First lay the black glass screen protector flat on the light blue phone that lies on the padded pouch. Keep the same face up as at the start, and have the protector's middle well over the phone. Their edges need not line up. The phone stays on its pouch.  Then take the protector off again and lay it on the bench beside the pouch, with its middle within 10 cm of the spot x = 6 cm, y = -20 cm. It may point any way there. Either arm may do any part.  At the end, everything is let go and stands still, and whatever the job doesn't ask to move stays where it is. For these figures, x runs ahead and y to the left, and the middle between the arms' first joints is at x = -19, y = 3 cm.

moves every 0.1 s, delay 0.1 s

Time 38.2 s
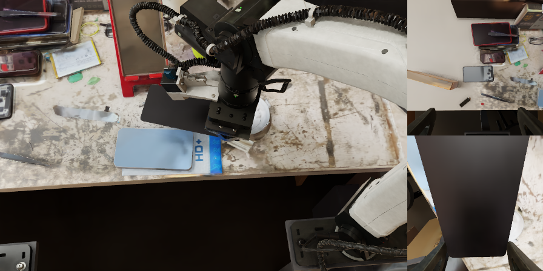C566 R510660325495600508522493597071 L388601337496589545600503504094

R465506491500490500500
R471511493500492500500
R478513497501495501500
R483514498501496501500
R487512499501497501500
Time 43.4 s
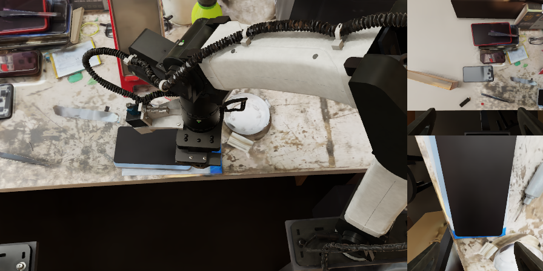C566 R500667319499600504507496600087 L388601337496589545600503504094

R502512502
R503516502500498501500
R503516501
R501517501
R498516502
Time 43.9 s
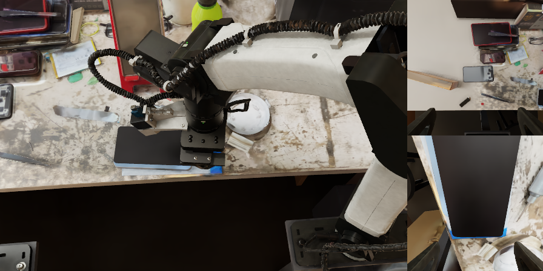C566 R501669319499600503505497600087 L388601337496589545600503504094

R498517502
R499519501500499500500
R499520501
R499519501
R500518500
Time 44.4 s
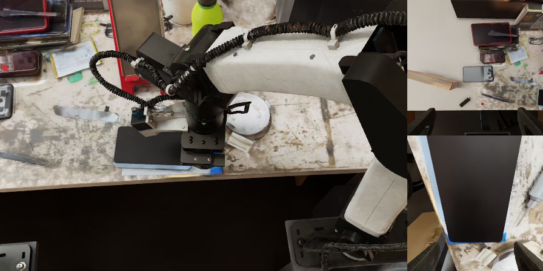C566 R501671320498600505504496600087 L388601337496589545600503504094

R501515500
R501514499
R501514499
R501514499
R501512499
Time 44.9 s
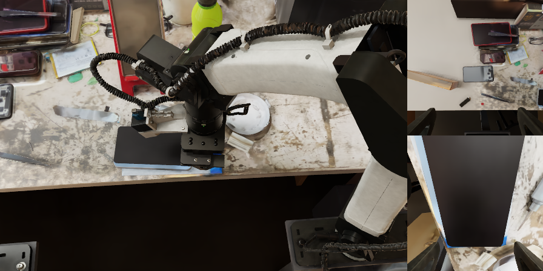C566 R501673320498600504504496600087 L388601337496589545600503504094

R500507500
R499502501
hold
hold
hold
